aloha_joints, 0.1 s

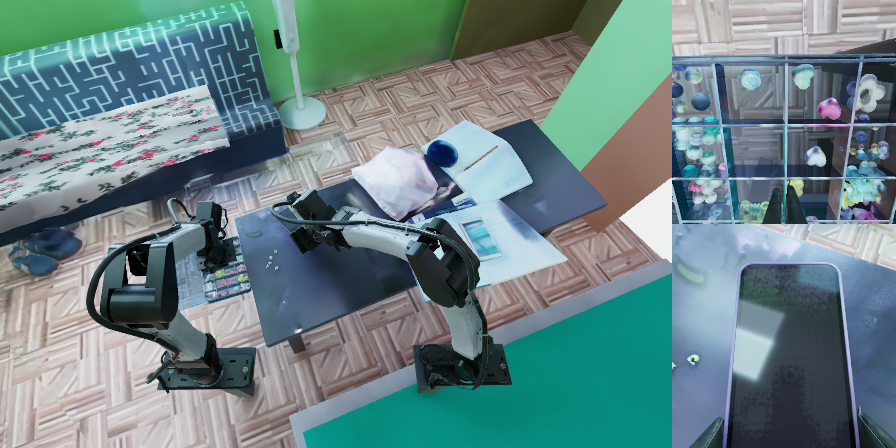R joints 50 119 85 -22 6 6, 350 79 70, 44 36 -82, 66 -75 2, 73. L joints 1 95 47 -33 -4 -16, 288 326 2, 16 7 -98, 30 -95 -2, 1. Camera -140 1 926, 51 0 -86, -1 -100 0
[0.014, 1.661, 0.813, -0.568, -0.062, -0.284, 0.02, 0.870, 2.078, 1.491, -0.391, 0.113, 0.109, 0.80]

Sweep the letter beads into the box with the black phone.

[0.014, 1.661, 0.813, -0.569, -0.062, -0.283, 0.00, 0.876, 1.965, 1.410, -0.310, -0.069, -0.073, 0.35]
